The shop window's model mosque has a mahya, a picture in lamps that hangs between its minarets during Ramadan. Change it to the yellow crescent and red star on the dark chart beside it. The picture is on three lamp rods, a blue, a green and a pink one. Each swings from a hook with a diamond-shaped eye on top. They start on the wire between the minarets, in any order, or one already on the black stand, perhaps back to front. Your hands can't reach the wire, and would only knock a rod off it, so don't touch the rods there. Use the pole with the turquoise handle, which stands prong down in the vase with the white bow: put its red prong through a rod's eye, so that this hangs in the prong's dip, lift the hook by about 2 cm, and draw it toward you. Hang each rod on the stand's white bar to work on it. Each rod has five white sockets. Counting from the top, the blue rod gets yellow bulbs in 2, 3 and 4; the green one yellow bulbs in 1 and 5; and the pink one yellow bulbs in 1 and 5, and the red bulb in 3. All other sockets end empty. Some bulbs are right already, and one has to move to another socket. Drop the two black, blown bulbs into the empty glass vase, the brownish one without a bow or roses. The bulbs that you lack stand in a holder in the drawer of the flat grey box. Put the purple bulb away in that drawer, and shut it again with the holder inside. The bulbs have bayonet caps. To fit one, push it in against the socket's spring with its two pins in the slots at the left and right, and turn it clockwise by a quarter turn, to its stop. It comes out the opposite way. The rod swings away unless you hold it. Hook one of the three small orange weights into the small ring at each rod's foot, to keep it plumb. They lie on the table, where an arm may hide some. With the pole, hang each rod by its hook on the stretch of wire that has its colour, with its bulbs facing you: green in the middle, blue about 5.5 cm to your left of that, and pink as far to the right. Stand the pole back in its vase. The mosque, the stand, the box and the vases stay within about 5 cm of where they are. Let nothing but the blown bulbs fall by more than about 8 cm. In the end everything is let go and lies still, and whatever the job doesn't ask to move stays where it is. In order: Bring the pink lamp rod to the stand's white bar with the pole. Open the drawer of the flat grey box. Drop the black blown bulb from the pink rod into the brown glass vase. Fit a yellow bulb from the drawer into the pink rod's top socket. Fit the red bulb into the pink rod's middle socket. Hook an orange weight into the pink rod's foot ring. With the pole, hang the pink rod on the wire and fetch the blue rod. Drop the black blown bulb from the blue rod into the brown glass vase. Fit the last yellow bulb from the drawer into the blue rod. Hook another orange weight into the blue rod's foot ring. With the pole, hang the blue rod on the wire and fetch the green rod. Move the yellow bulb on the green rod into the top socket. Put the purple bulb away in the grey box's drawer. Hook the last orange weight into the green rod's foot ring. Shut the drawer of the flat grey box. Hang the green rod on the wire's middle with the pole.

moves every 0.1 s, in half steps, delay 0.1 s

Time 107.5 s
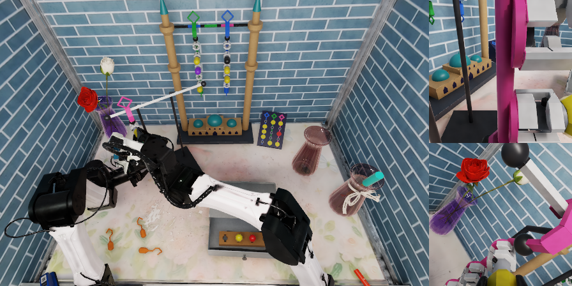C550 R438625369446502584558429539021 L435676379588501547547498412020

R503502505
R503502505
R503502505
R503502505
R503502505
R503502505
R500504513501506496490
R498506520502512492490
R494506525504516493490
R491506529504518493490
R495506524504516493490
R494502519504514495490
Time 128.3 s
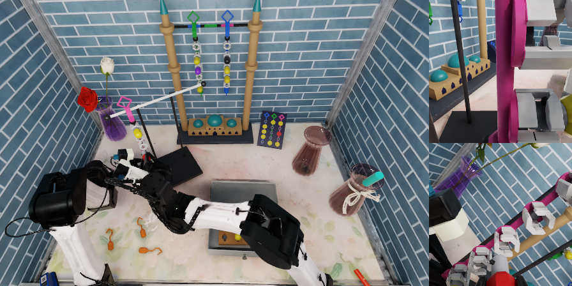C550 R440647363459503591562427530022 L435676378589500546546498411020

R498488499
R498494499
hold
hold
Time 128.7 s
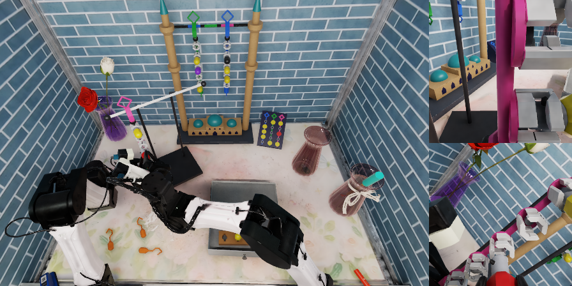C550 R440645364458500591564429530022 L435676378589500546546498411020

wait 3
R500502500
R500504500499500498490
R500504500
hold
R500504500
R501504498
R501504498
R501504498
R500504500
hold
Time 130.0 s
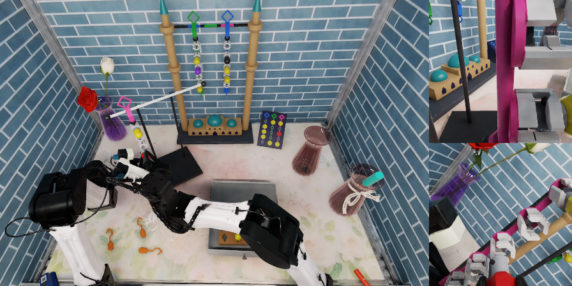C550 R439645364458501591563429530022 L435676378589500546546498411020

hold
hold
hold
hold
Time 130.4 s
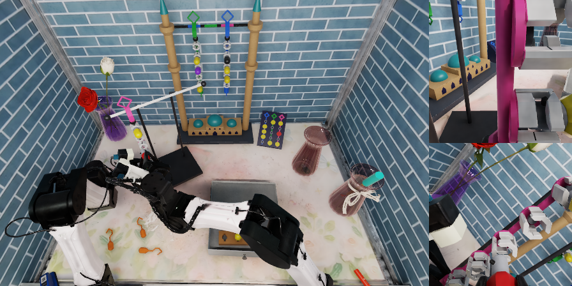C550 R439646364458501591563428530022 L435676378589500546546498411020

R508498509500502500490
R514498517
R510498516
R507498512
R502498507500498500490
R498498506500494500490
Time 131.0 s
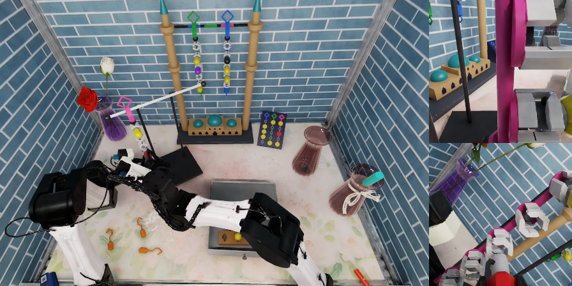C550 R441646365459502591563428530022 L435676378589500546546498411020

R498498508500494500490
R499498510500492500490
R500498513500492500490
R499496510499492502490
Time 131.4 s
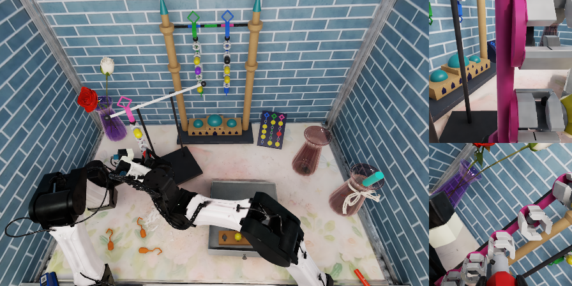C550 R440646366456502590562428532022 L435676378589500546546498411020

R499496510499492502490
R498496508501492502490
R498496508501492502490
R500496508501492502490
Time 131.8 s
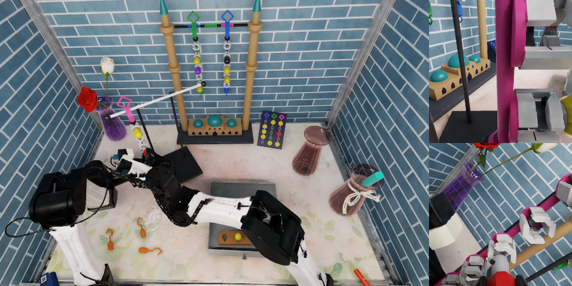C550 R440646368453502588560428534022 L435676378589500546546498411020

R500494508501492502490
R500494508501492502490
R500496508501492502490
R501496511501494502490
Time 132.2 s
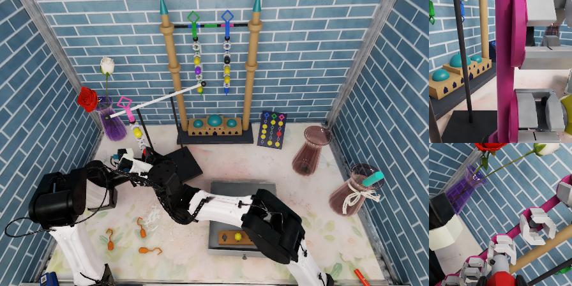C550 R439646368450502587559428536022 L435676379588501547547498412020

R503496509
R505496510
R504496507
R505496506
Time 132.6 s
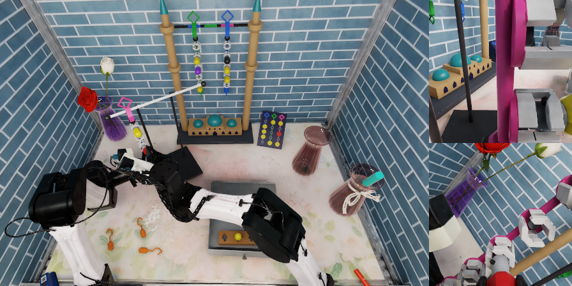C550 R439646369448502586559428537022 L435676379588501547547498412020

R505496506
R505498506
R505496506
R505496506
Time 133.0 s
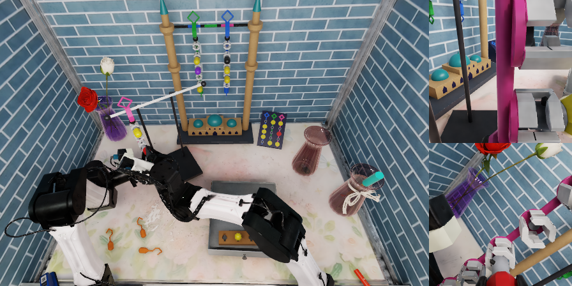C550 R439646369448502585559428538022 L435676378588501547547498412020

R505498504
R503496503
R503498503
R503498503
hold
R503498503
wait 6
R503500511501510498490
R504502522504520495490
R498504527504526495490
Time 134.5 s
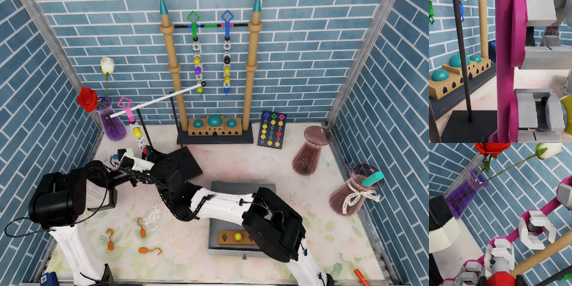C550 R439646370448502585559428537022 L435676378588501547547498412020

R496504528504530493490
R496502522504528495490
R495500517504522495490 L503500497
R493500515502516494490 L504502493
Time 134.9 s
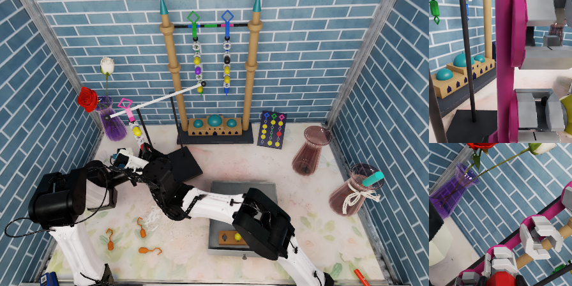C550 R436646373457499590562427529022 L434676380587500549549497413020

R492500514502510494490 L507502492501508502490
R494502513499508496490 L510504488501508502490
R498504512499504496490 L510504486501508502490
R499506510491502510490 L510506486501508502490
